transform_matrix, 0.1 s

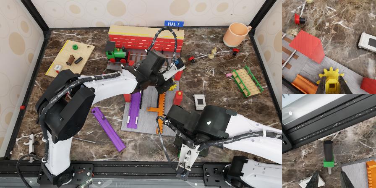R 88 -136 87, -7 1 -100, 39 92 -2, 35. L 364 -106 63, 29 -66 -70, -91 -41 0, 20. Camera -3 5 702, 43 3 -90, 1 -100 -3
right matrix: -0.920 0.385 -0.066 0.088 0.386 0.923 0.011 -0.136 0.065 -0.016 -0.998 0.087; gripper: 0.035
left matrix: 0.285 -0.914 0.288 0.364 -0.637 -0.405 -0.655 -0.106 0.716 0.004 -0.698 0.063; gripper: 0.020

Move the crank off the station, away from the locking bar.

right matrix: -0.920 0.387 -0.065 0.088 0.387 0.922 0.009 -0.136 0.064 -0.016 -0.998 0.087; gripper: 0.036
left matrix: 0.296 -0.912 0.284 0.363 -0.642 -0.411 -0.647 -0.106 0.707 0.009 -0.707 0.060; gripper: 0.000
